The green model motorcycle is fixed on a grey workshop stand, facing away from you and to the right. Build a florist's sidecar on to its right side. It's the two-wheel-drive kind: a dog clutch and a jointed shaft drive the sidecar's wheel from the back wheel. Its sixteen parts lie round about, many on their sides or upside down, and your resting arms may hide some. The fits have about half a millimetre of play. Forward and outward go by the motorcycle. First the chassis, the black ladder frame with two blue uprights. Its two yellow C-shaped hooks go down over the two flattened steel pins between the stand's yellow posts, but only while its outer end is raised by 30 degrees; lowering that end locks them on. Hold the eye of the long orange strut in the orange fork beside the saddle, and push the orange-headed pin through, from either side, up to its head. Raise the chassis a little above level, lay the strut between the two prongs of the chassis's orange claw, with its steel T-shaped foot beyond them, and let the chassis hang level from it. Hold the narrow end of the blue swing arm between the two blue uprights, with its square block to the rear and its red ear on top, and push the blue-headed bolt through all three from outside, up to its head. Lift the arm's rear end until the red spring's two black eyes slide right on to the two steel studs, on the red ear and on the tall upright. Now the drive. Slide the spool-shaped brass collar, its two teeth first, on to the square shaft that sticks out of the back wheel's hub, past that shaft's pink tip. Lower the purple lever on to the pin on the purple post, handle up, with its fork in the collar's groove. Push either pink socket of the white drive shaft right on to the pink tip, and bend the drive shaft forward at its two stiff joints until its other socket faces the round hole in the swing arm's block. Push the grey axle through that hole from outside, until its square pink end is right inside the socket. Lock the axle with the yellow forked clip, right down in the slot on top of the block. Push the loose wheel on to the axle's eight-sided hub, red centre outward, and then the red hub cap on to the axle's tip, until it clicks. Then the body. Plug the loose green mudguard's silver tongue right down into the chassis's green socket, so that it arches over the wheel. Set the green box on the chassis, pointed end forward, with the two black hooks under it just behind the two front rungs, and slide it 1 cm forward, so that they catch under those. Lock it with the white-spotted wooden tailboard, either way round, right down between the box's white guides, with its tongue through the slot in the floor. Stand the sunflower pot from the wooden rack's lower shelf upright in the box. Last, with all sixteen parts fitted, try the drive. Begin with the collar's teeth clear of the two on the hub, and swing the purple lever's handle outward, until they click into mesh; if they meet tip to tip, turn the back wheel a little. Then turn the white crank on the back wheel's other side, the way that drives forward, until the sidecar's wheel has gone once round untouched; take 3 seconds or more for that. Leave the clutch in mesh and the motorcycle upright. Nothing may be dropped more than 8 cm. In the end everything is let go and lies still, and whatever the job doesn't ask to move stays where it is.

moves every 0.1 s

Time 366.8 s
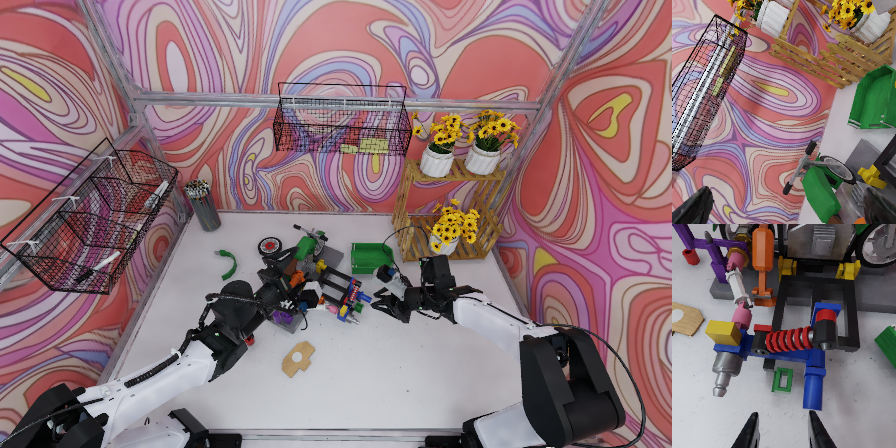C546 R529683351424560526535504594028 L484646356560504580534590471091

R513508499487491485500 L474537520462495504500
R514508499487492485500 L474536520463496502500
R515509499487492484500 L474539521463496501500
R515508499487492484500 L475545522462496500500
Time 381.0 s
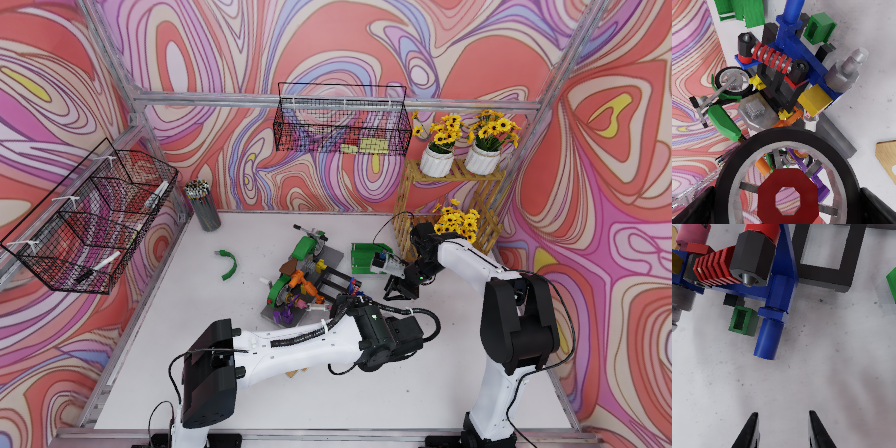C546 R539690359445583498523518595028 L507668334477561576490576436084

L522506490522512519490
L523512493523512519490
L525518495523513518490
L524524501518510515490
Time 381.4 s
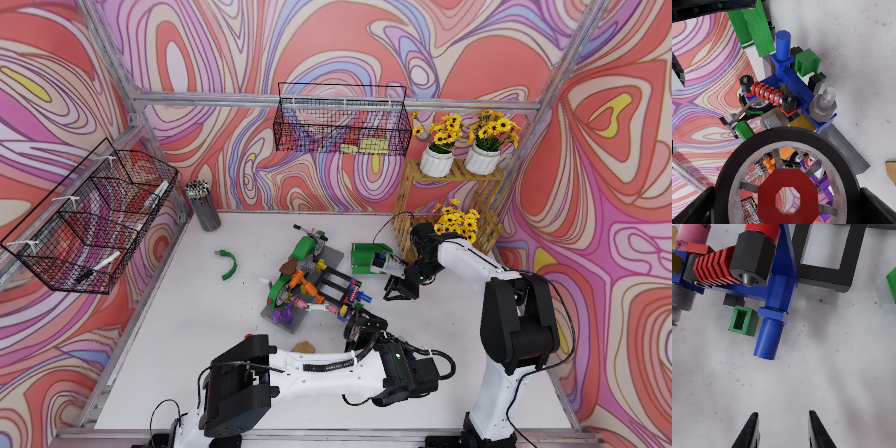C546 R539690359445583498523518595028 L516674330481544587471583452084

L524527504514506511490
L519520507510503507490
L517518510508502504490
L515513511507502502490
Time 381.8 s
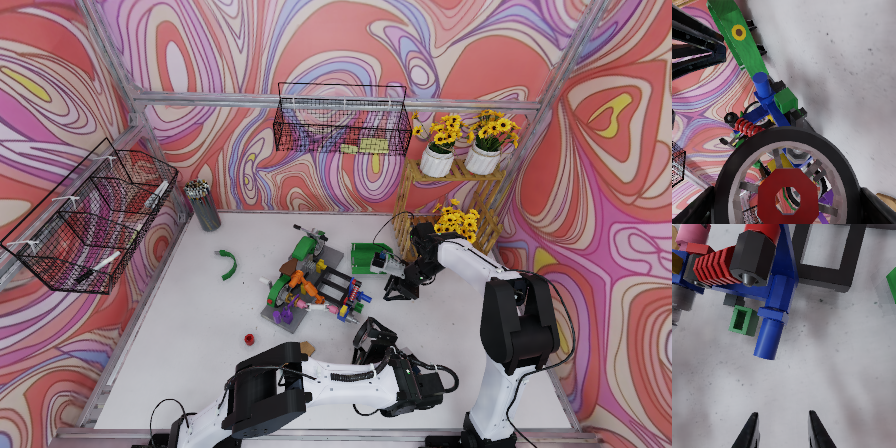C546 R539690359445583498523518595028 L522685330482539590466583457084

L512507511507501502490
L509509511507501503490
L504509512506500505490
L500507512506500506490
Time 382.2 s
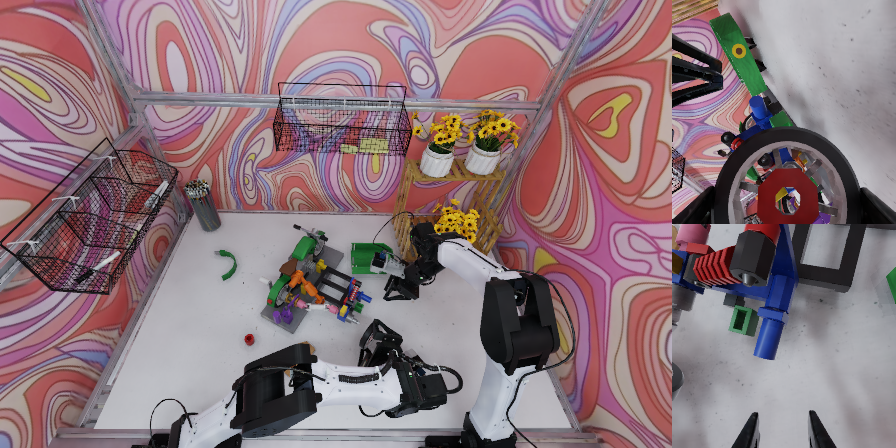C546 R539690359445583498523518595028 L526689331485539591467585458084

L495506513504495505490
L492503513504491504490
L491502513503489503490
L485502511502488503490
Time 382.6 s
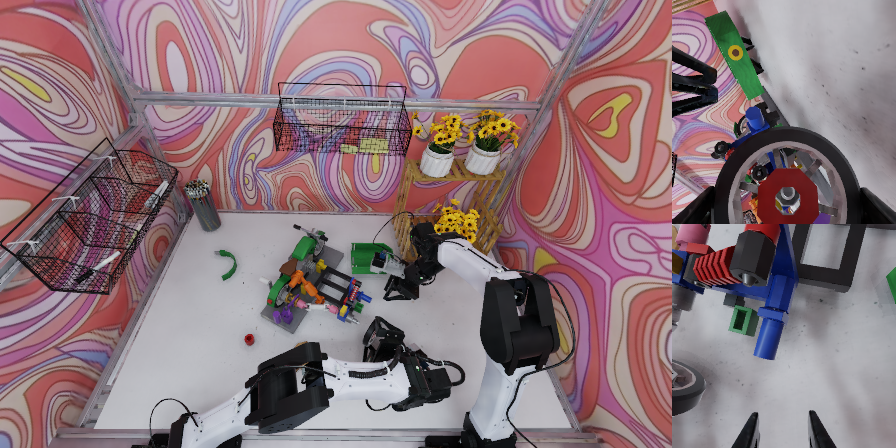C546 R539690359445583498523518595028 L528691334479538590472586457084

L481502509501487504490
L481503508500487504490
L482503506500490505490
L482502503500494507490
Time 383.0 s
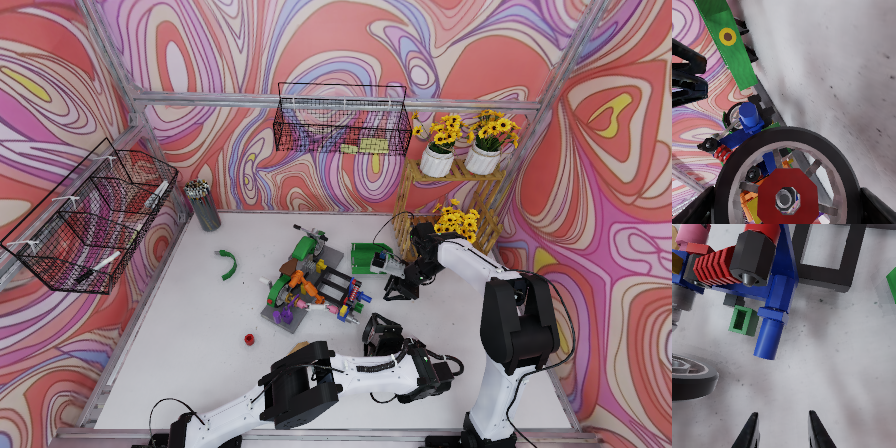C546 R539690359445583498523518595028 L527692337472539587479587454084

L484500501500496508490
L488499501501498507490
L490500502501498507490
L490500502501499507490
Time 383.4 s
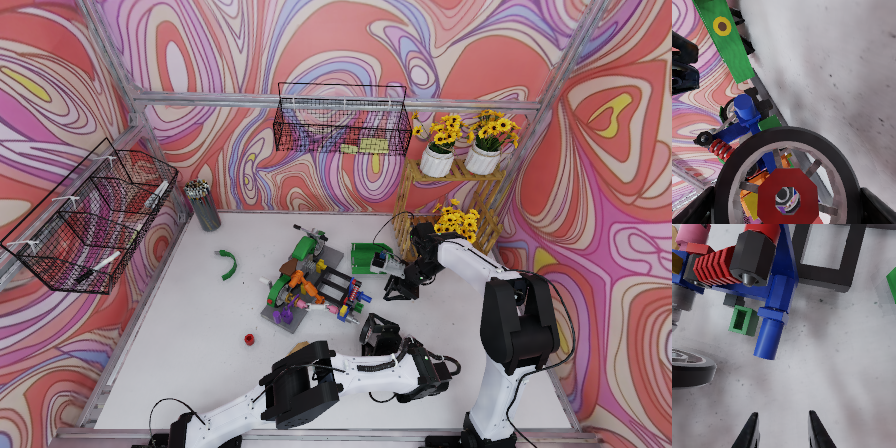C546 R539690359445583498523518595028 L524693336469539586479586453084

L492500502501499506490
L494498502501500505490
L496497502501500503490
L499497502
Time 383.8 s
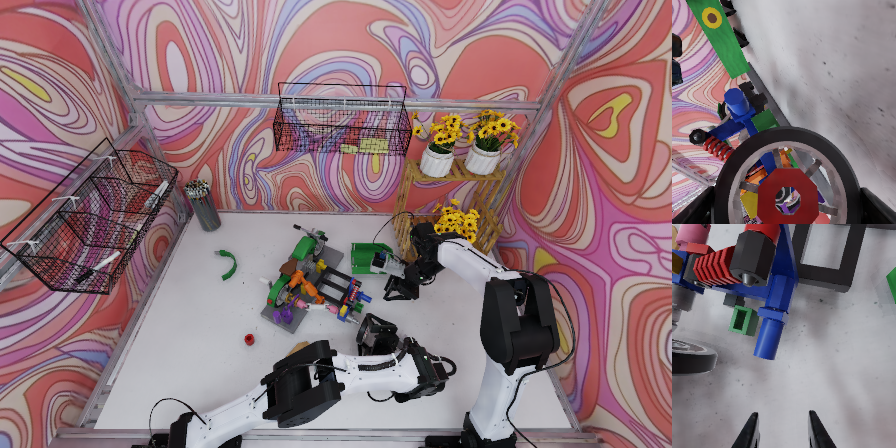C546 R539690359445583498523518595028 L522693337466538586476585453084

L500497502
L501498501
hold
hold
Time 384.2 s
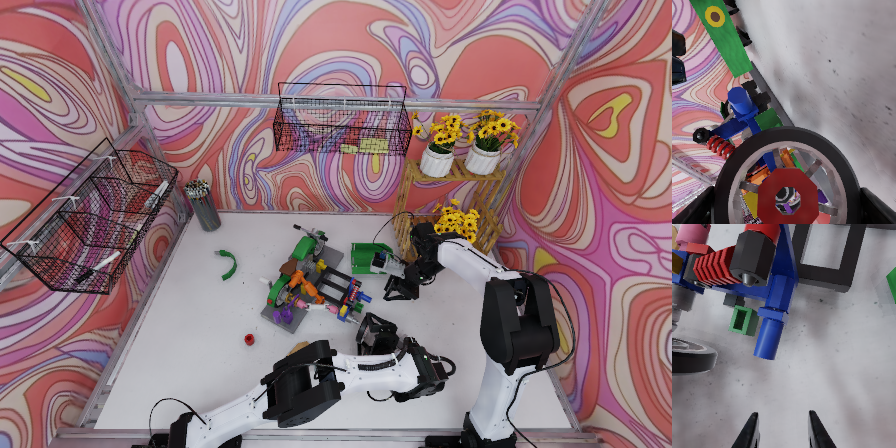C546 R539690359445583498523518595028 L522692337466537586475585454084

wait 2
L500499503500501500490
L499497506500502500490
L497497507
L494495507
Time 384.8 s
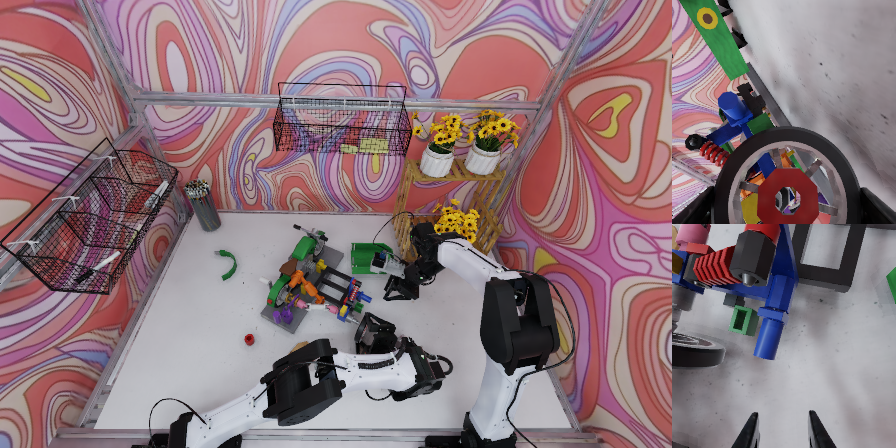C546 R539690359445583498523518595028 L522694338466537587473584454084

L497489505501502498490
L498484504501502496490
L496483503501501496490
L493483504501500497490
